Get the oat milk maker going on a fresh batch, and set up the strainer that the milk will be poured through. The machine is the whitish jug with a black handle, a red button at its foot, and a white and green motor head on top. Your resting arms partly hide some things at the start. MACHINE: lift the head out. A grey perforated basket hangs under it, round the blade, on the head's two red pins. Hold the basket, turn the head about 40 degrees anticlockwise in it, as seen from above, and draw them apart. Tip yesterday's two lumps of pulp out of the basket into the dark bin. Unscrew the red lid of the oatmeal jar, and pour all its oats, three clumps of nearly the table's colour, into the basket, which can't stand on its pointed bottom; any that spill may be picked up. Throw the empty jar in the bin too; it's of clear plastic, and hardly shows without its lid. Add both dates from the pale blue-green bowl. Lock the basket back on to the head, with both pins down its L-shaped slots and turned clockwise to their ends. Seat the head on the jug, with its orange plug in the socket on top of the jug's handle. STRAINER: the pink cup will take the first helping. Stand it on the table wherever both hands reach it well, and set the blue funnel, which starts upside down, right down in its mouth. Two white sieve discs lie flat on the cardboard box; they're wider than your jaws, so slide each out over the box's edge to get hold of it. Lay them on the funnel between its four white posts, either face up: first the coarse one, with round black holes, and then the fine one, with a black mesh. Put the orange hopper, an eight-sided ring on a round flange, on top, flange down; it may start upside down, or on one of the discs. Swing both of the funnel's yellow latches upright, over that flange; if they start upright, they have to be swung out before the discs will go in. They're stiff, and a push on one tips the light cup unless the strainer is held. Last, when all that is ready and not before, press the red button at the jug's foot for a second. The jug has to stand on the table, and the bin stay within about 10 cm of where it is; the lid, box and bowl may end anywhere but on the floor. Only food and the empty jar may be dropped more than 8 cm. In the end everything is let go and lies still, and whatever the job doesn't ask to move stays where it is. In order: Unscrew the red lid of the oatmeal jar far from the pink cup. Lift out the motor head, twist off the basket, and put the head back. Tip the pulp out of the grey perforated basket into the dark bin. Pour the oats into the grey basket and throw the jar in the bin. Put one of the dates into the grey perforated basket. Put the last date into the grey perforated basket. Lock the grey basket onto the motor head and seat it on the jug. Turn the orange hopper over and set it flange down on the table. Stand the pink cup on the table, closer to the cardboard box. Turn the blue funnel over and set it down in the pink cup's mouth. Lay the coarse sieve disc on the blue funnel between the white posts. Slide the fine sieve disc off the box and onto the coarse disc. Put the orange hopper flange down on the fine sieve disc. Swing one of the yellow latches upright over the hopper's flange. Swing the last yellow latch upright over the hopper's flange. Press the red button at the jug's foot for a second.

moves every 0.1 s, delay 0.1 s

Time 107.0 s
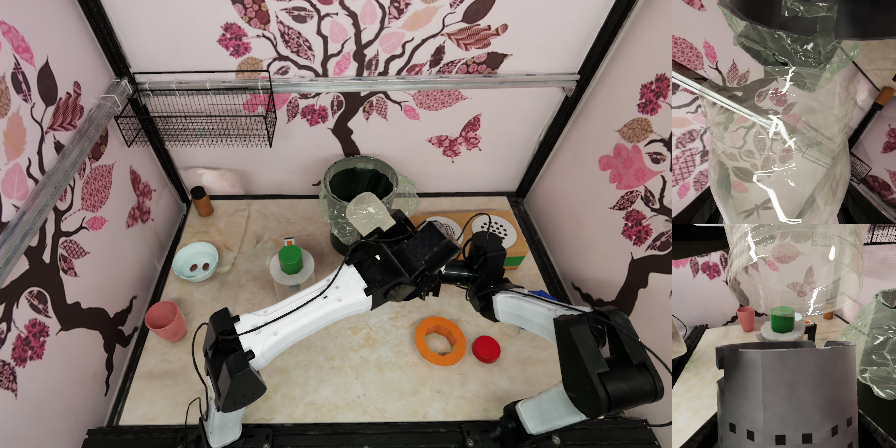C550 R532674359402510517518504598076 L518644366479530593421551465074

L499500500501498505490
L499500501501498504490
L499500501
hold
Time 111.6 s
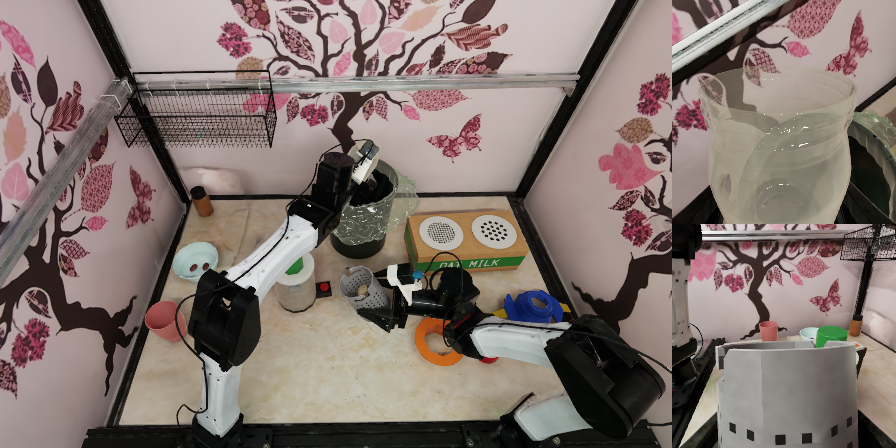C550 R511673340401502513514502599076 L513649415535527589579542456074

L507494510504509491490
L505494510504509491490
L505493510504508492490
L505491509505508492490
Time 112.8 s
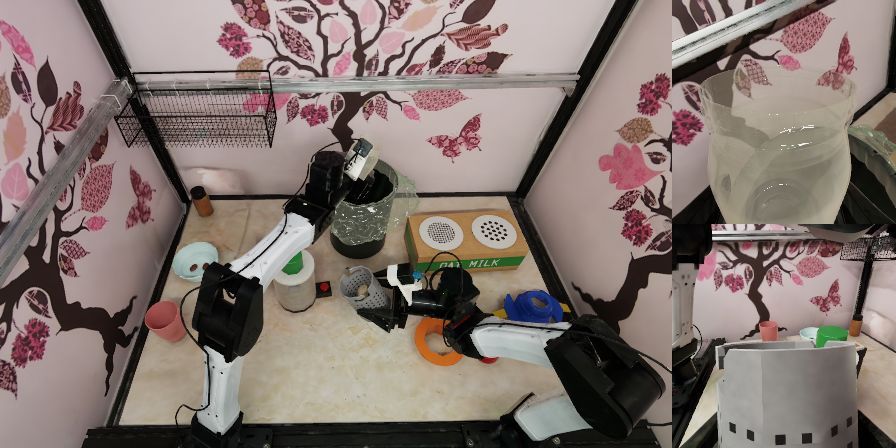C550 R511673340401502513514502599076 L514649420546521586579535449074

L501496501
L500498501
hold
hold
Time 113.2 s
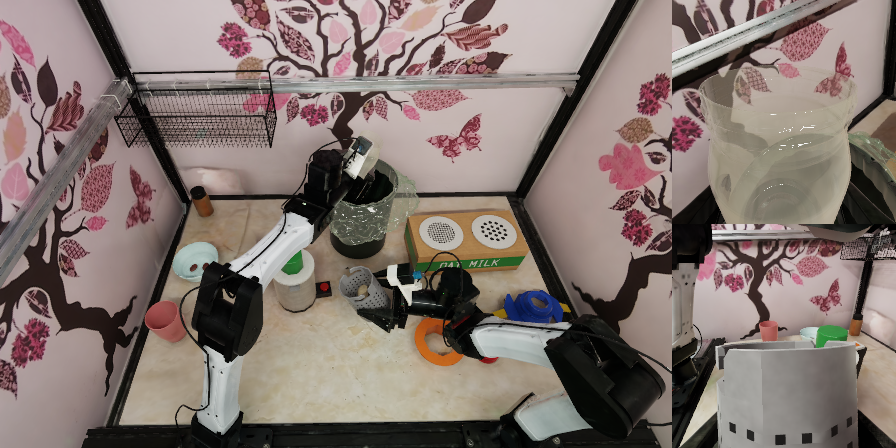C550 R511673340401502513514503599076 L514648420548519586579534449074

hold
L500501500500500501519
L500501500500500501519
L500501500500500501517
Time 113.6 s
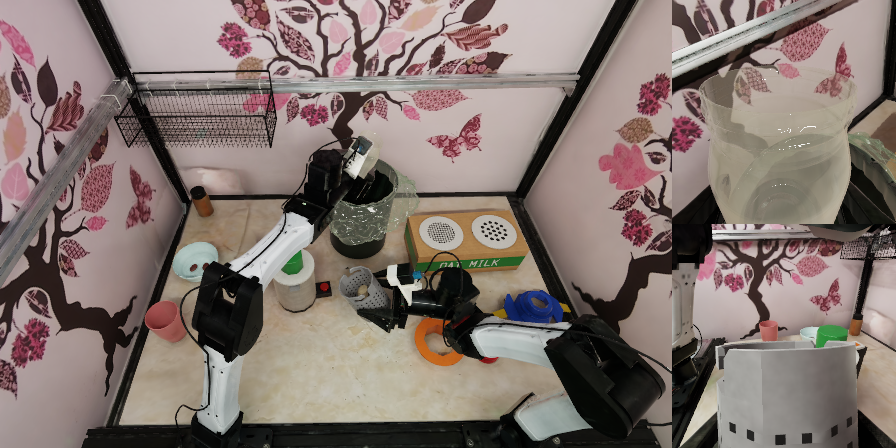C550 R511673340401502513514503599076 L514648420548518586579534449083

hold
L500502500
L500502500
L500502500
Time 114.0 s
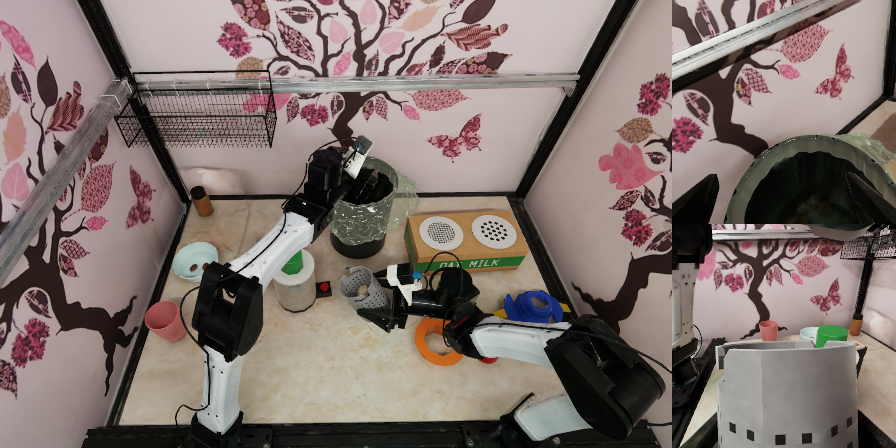C550 R511673340401502513514503599076 L514648420548518586579534449091

L500502500
L500502500
L500502500
L493499493499499501500
L487496486498499501500
L475496478495499502500
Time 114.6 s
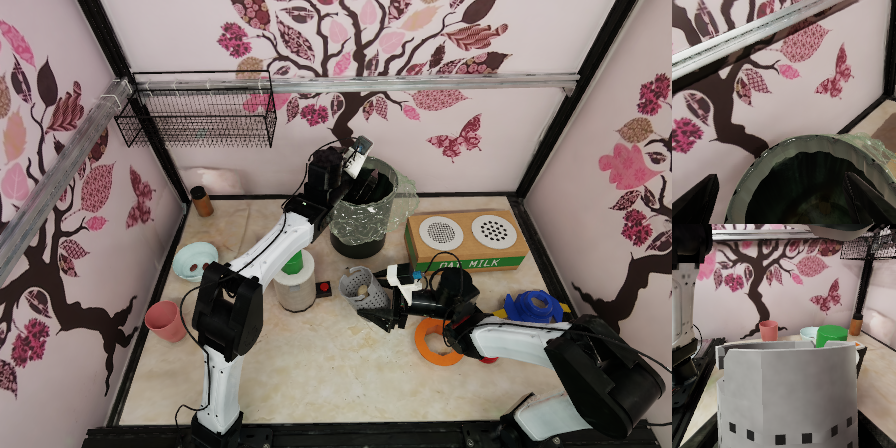C550 R511673340401502513514503599076 L514648420548519586578535449091

L463493471494499503500
L465485472495499502500
L463489475494500503500
L464501478491500504500
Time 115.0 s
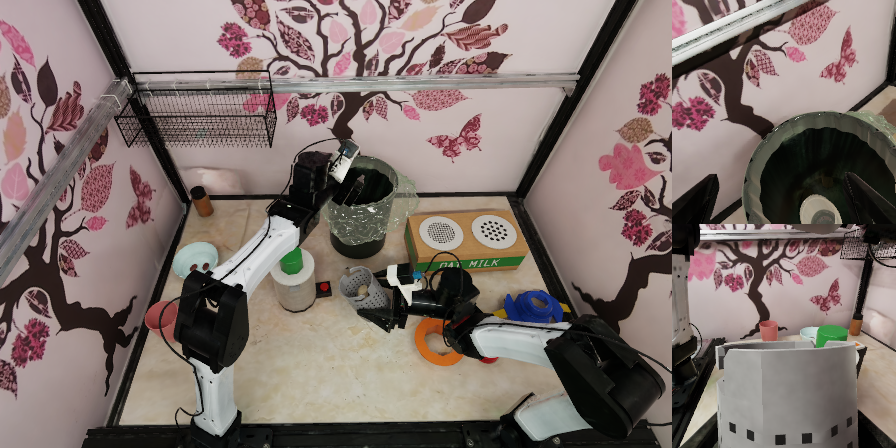C550 R511673340401502513514503599076 L505647415545525586579534449091

L461516479488500506500
L459523481486500507500
L460524481485501507500
L460522481485501507500
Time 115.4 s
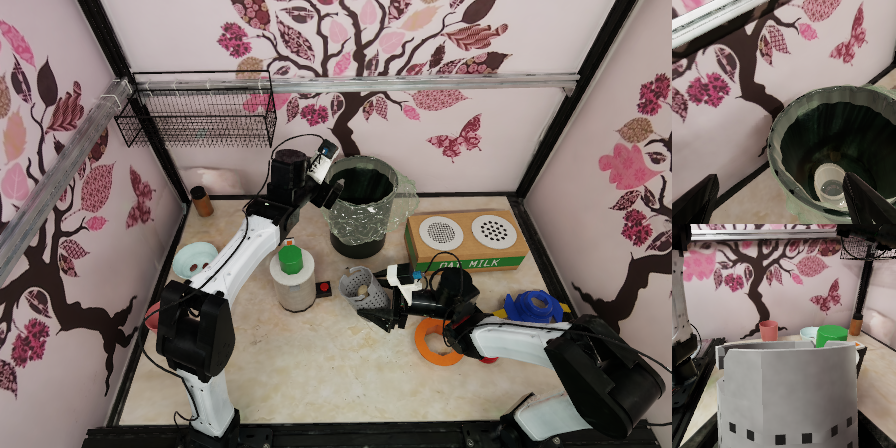C550 R511673340401502513514503599076 L492650413541535584578533448091

L471517481488502505500
L471517481488502505500
L471518480488502506500
L465520480487501506500
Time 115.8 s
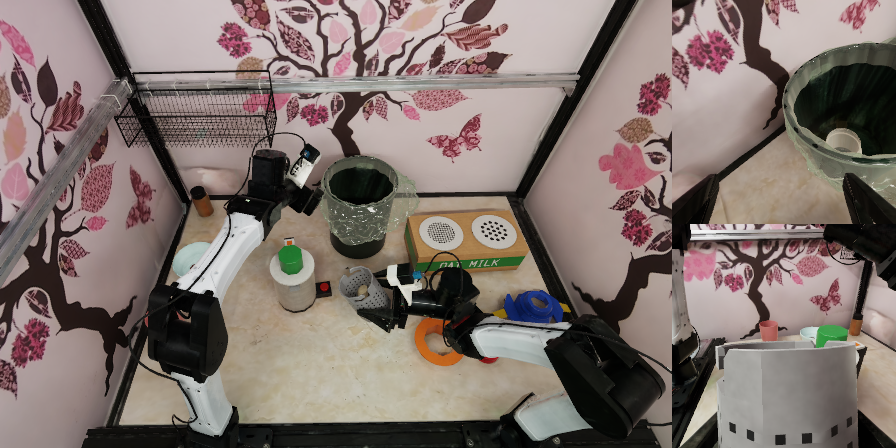C550 R511673340401502513514503599076 L481656412538547580577531445091

L471513482490501505500
L472513481490501505500
L472513481490502505500
L467515481488501505500
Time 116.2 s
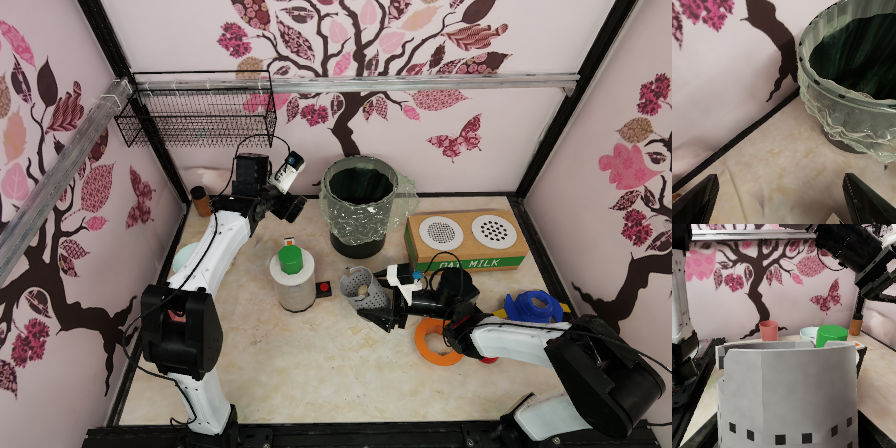C550 R511673340401502513514503599076 L470663410533559574576530443091

L473511484491501504500
L474512485490501504500
L474517485489502504500
L469521485487501505500
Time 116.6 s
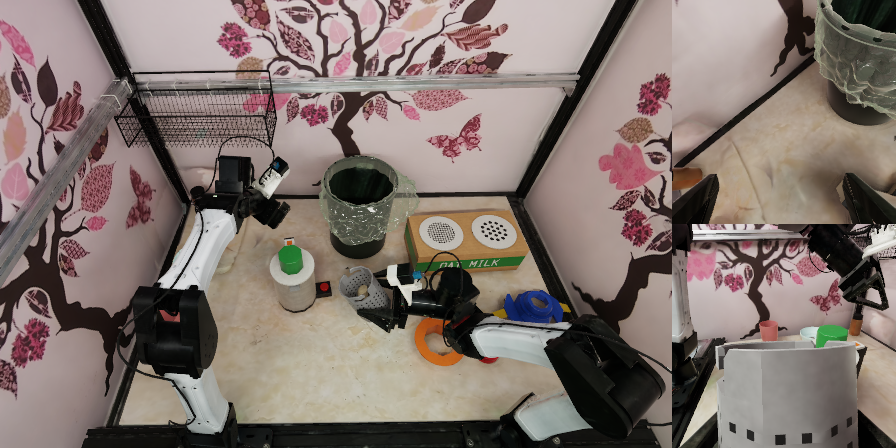C550 R511673340401502513514503599076 L459667408528567569576528442091

L474522487488501504500
L475527487487501504500
L475528486486502504500
L469528486485501505500
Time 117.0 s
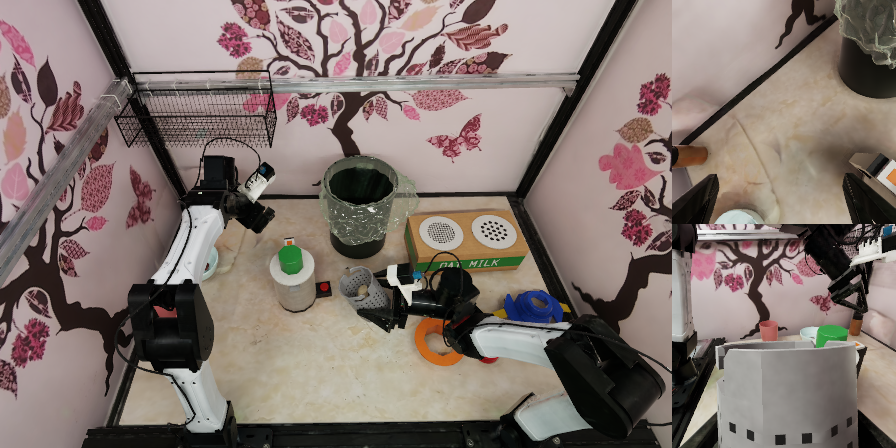C550 R511673340401502513514503599076 L449672406523574563576527440091

L475523487488501504500
L475524485487501504500
L474525484486501504500
L467528484485500505500
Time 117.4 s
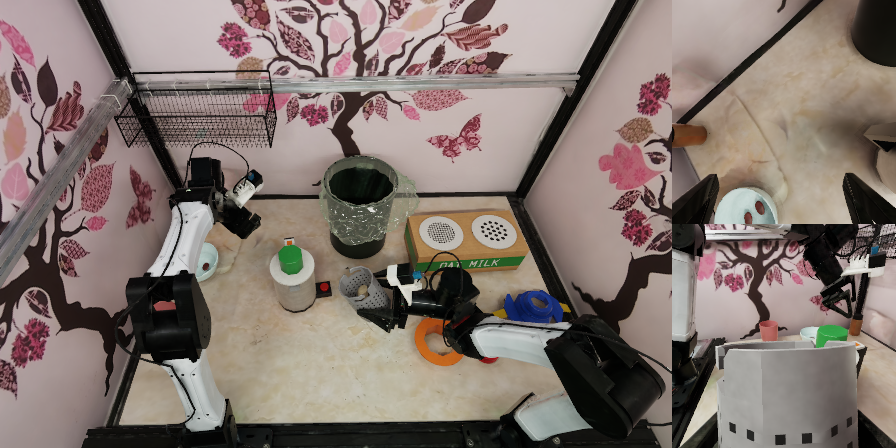C550 R511673340401502513514503599076 L439679405519581555575524438091

L473525485487500504500
L473526483486500505500
L472525483486500505500
L467527483485499506500
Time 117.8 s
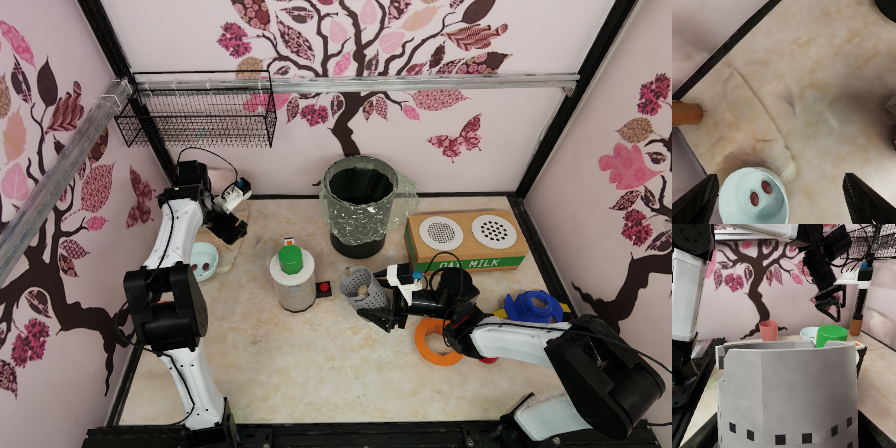C550 R511673340401502513514503599076 L429685404515587546574521437091

L472524483487499505500
L472525481486499505500
L472525481485500505500
L466527482484499506500
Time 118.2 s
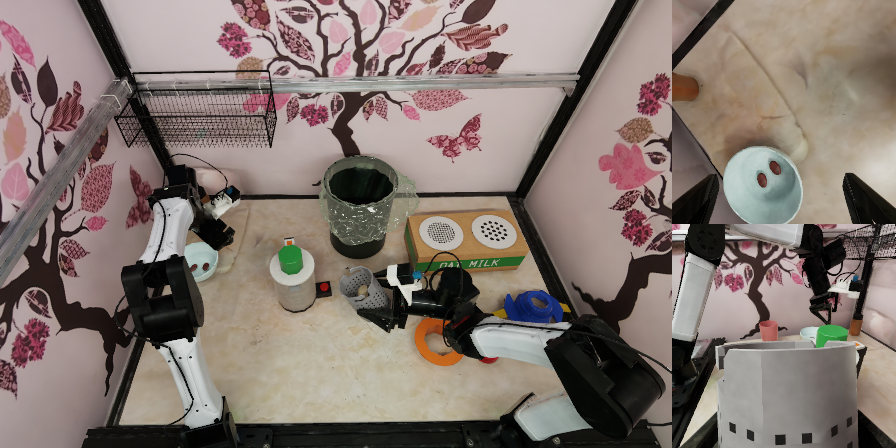C550 R511673340401502513514503599076 L419692402509592538574519436091

L472524482486499505500
L472525479485499504500
L475523479486500504500
L475521481486500504500
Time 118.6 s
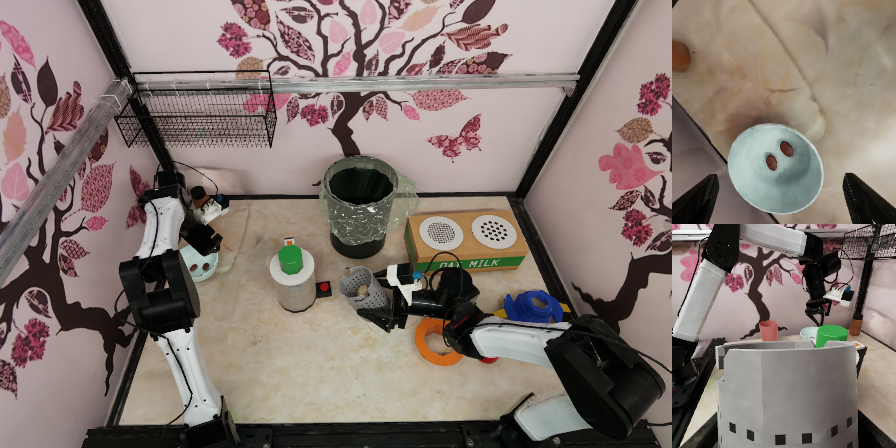C550 R511673340401502513514503599076 L409698401503596528575517436091

L477521480486500504500
L483517481488500503500
L488514482489500502500
L491512483490500501500
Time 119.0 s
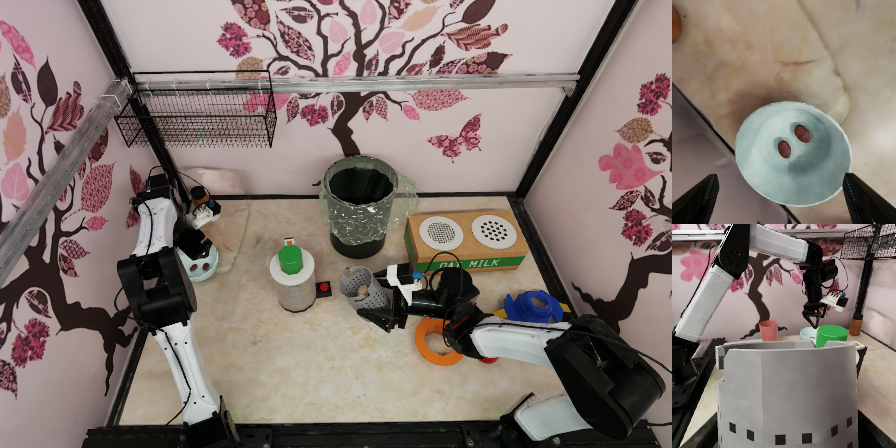C550 R511673340401502513514503599076 L401703400498598522574516435091

L492511485491499501500
L494511484491499500500
L495510484491499500500
L495509485492500500500
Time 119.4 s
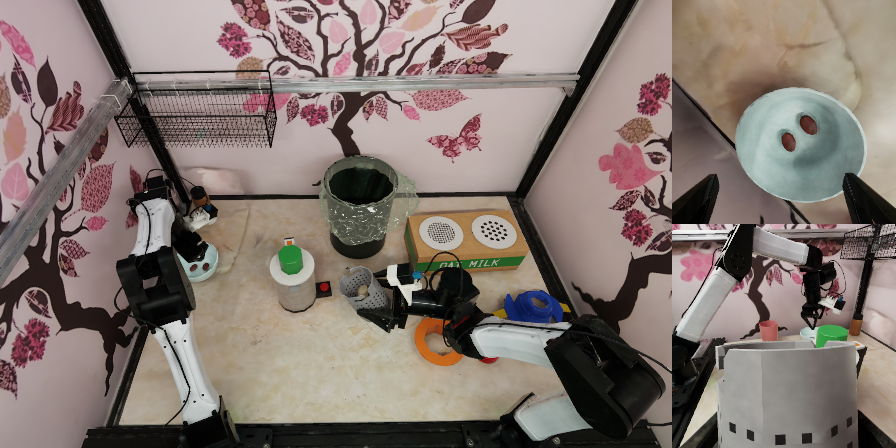C550 R511673340401502513514503599076 L398705399496598518574515435091

L495509486492500500500
L496509486492499499500
L499508487493499499500
L501507486493499499500
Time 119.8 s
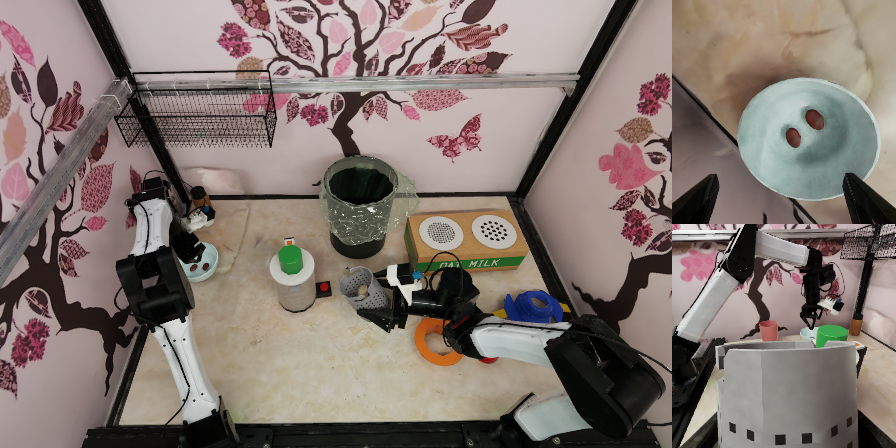C550 R511673340401502513514503599076 L395707399495599516574515434091

L503505486494500499500
L504505486494500498500
L504505487494500498500
L504505487494500498500
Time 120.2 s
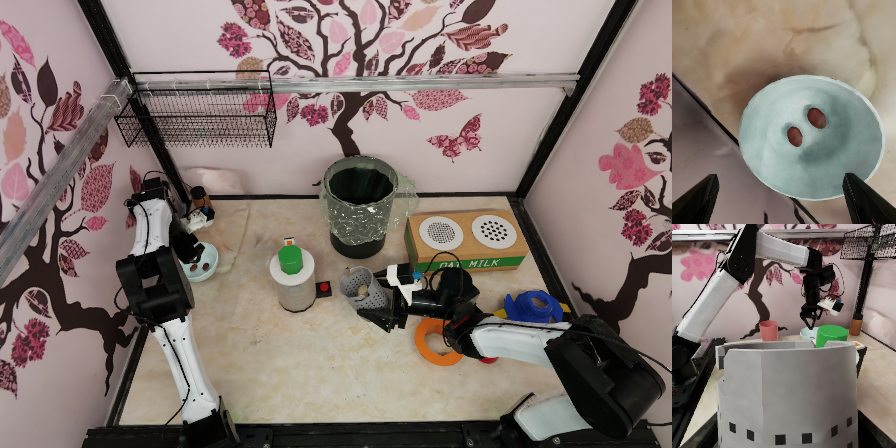C550 R511673340401502513514503599076 L395707398494599515574514434091

L504505488495500498500
L503504491496500499500
L502504493497500499500
L501501496
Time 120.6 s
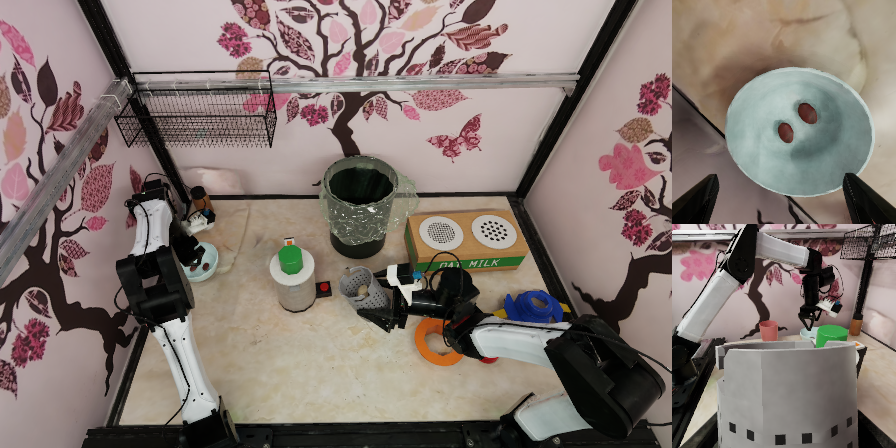C550 R511673340401502513514503599076 L396708396496599511574511434091

hold
hold
hold
hold
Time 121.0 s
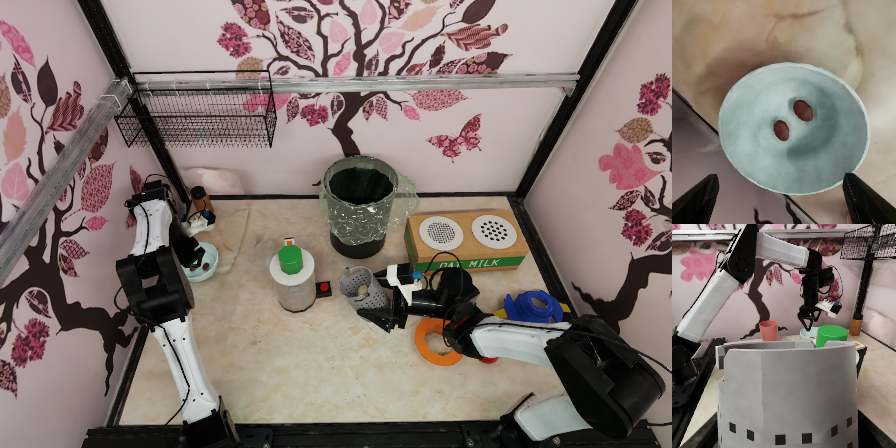C550 R511673340401502513514503599076 L396708395496599510574510434091

L499506501500499500460
L499513502500499500460
L498522504501499500462
L497527507502500501483
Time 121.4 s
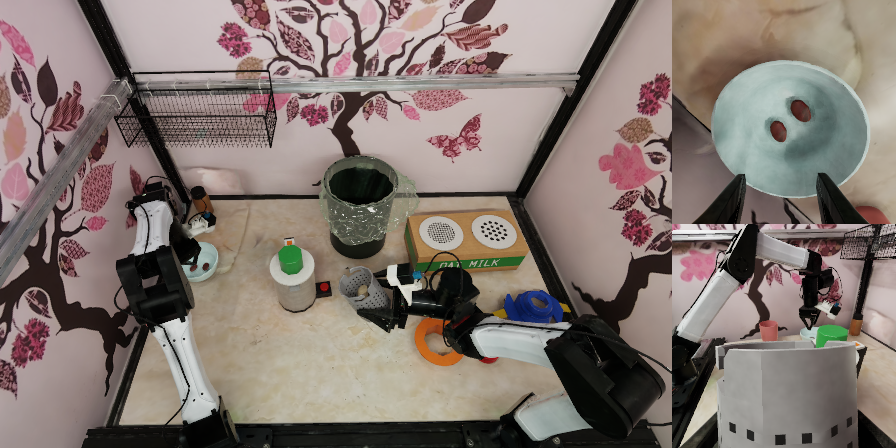C550 R511673340401502513514503599076 L396710394496600509574509434048

L496521509502500501491
L495519511
L496517511503499501500
L497514509
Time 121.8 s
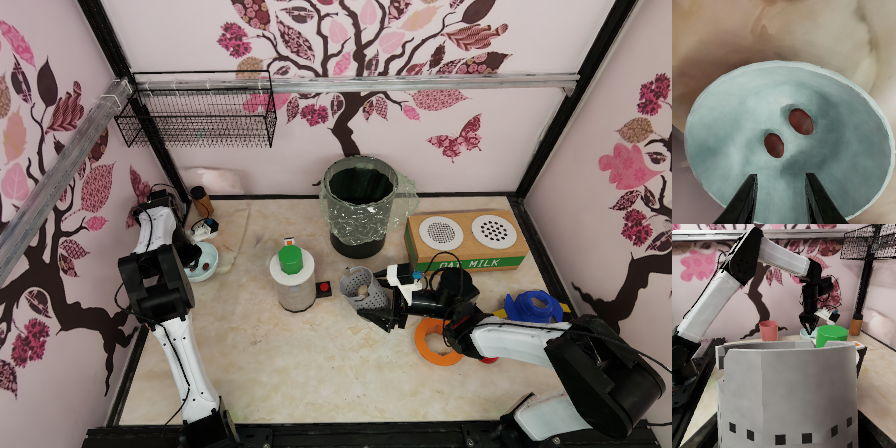C550 R511673340401502513514503599076 L396717395496600508574508434036

L497515507
L497514507
L498514507
L498514506
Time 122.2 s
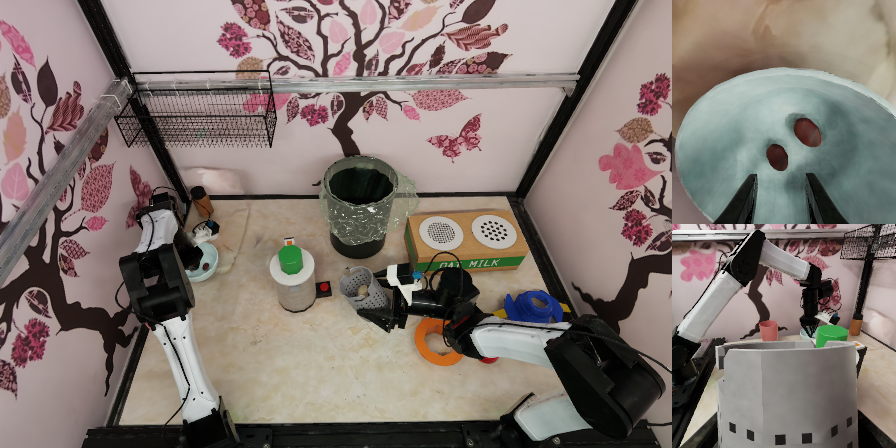C550 R511673340401502513514503599076 L395720396496599509574509434036

L498511506
L498511505
L498512506
L499511505
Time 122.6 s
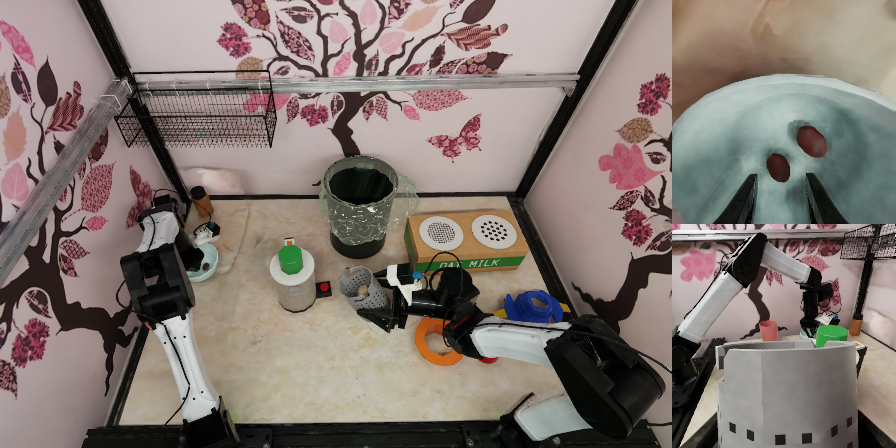C550 R511673340401502513514503599076 L395722396496599510574509434036

L499510504
L499507503
L499505504
L499505504
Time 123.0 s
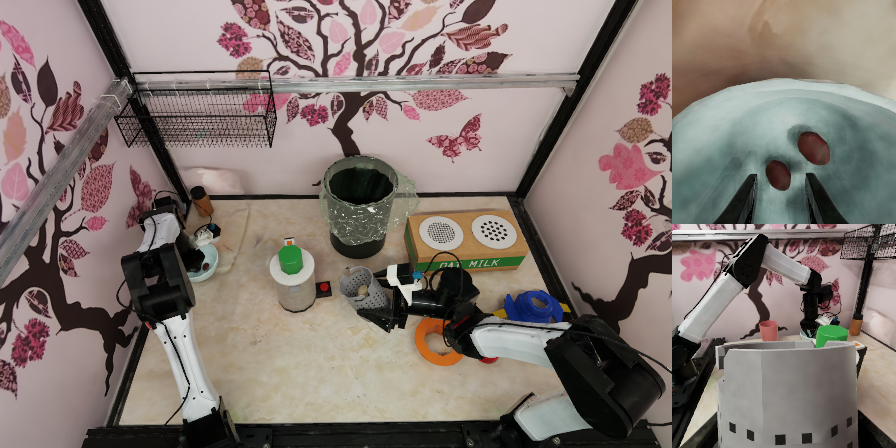C550 R511673340401502513514503599076 L395724397496599510574510434036

L499505504
L499504503
L500502502
L500499502
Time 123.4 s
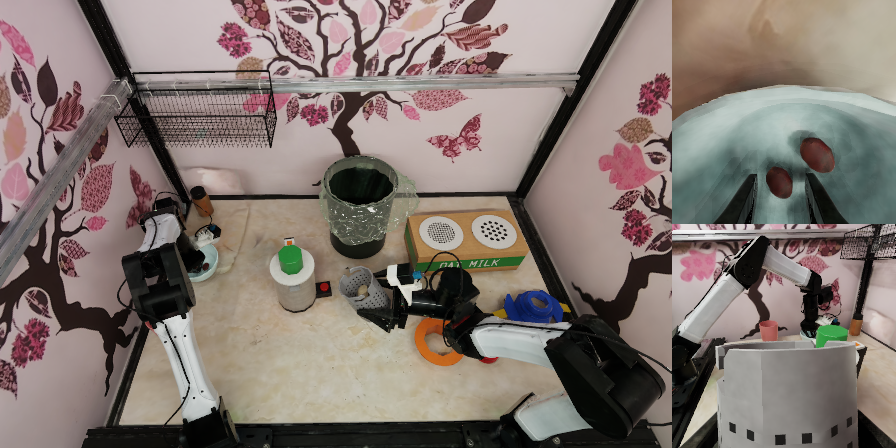C550 R511673340401502513514503599076 L395725397496599510574510434036

L500499502
hold
hold
L500499501500500500495
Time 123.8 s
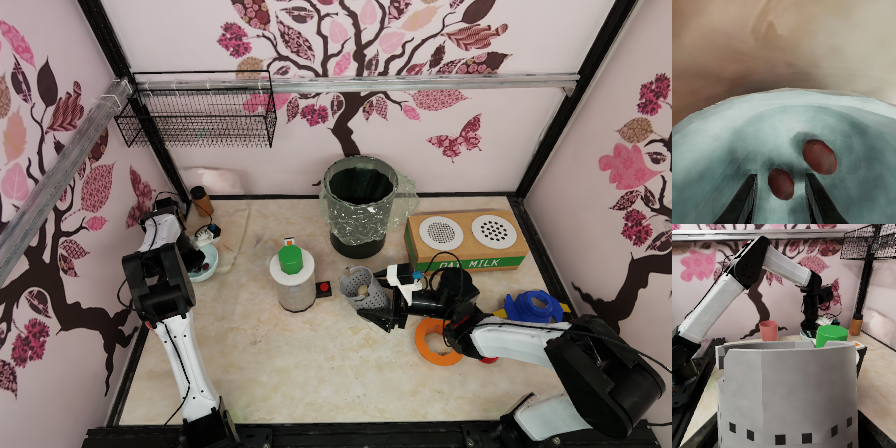C550 R511673340401502513514503599076 L395725397496599510575510434035

L500499501500500500495
L500499501500501500494
L500498501500501500494
L500498501500501500494
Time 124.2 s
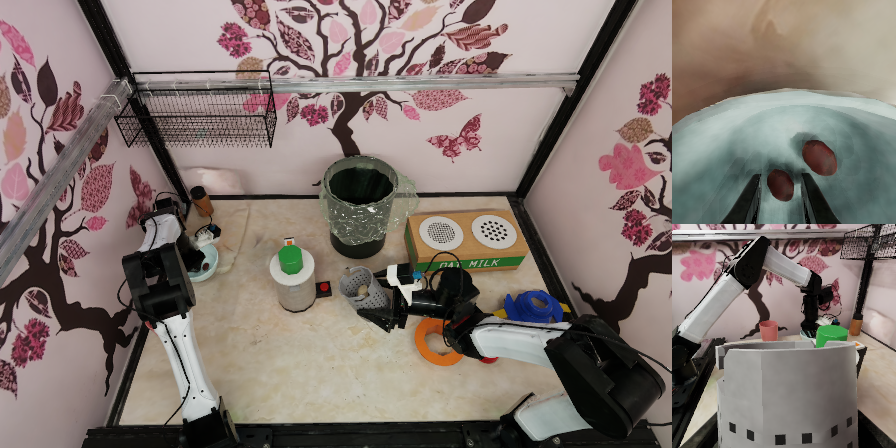C550 R511673340401502513514503599076 L395726397496599510575510434028

L500498500500501500494
L501499499500501500494
L501500499500500500494
L501500499500500500494
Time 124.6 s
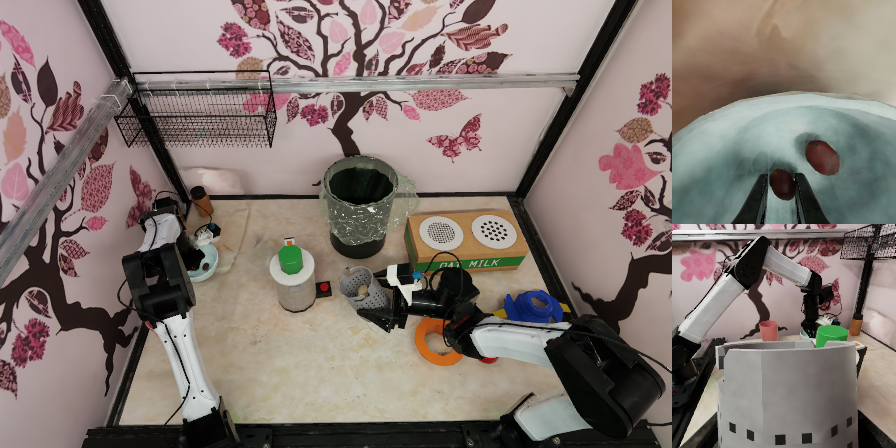C550 R511673340401502513514503599076 L395725398496599511575510434019

L501500499500500500494
L501500499500500500494
L501500499500500500495
L501500499500500500495
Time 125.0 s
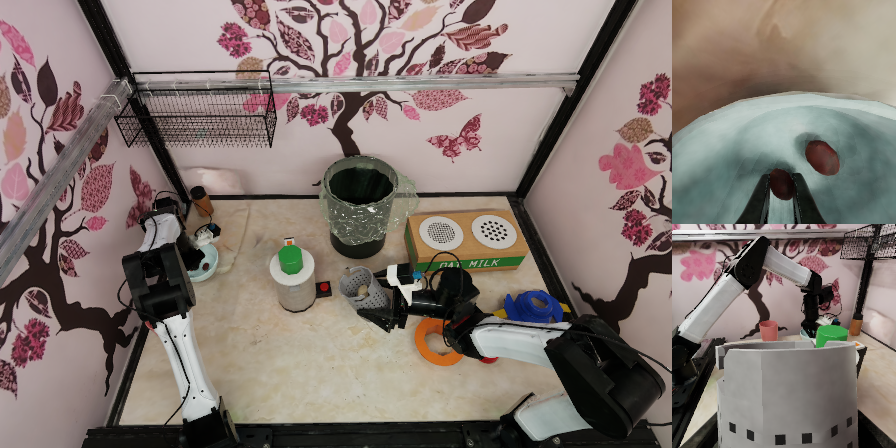C550 R511673340401502513514503599076 L395725398496599511575510434017

L501500499500500500507
hold
hold
hold
L501491498
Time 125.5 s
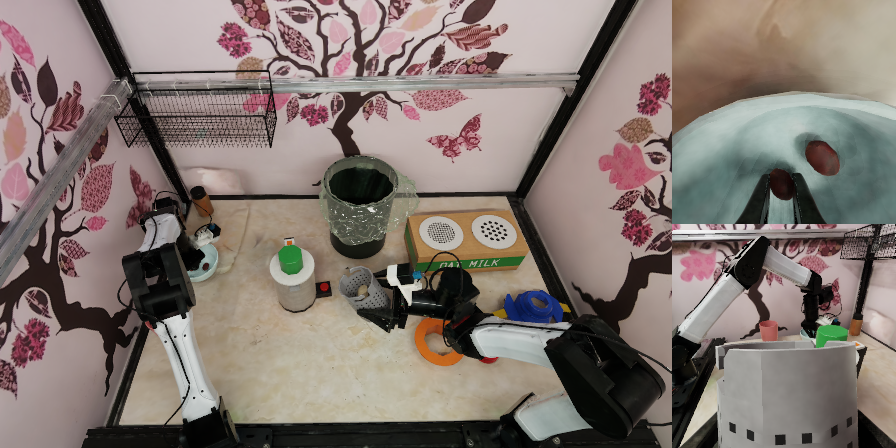C550 R511673340401502513514503599076 L395725398496599511575510434017

L502483496
L506468494
L511452492
L520439493502500499500
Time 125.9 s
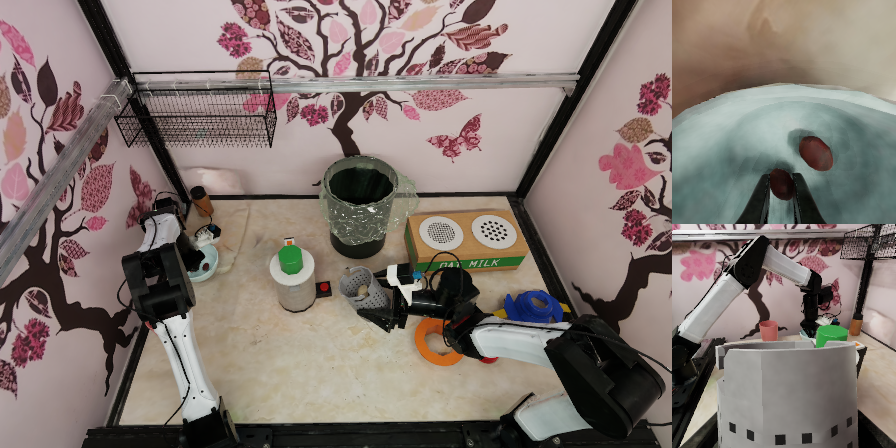C550 R511673340401502513514503599076 L395724396497600508575508434017

L525430496505500498500
L539430497506500497500
L549434496506499495500
L557439493505499494500
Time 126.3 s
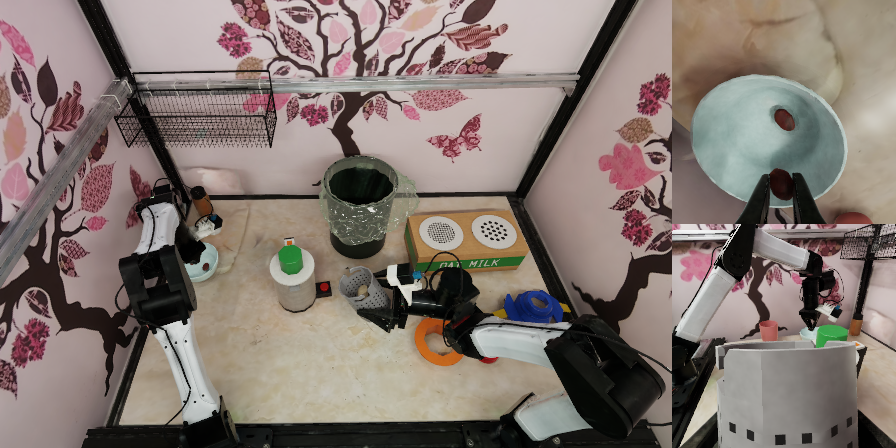C550 R511673340401502513514503599076 L402708393498600510574508434017

L561443490505498492500
L562445487505497492500
L561447484505497491500
L561450481504496491500
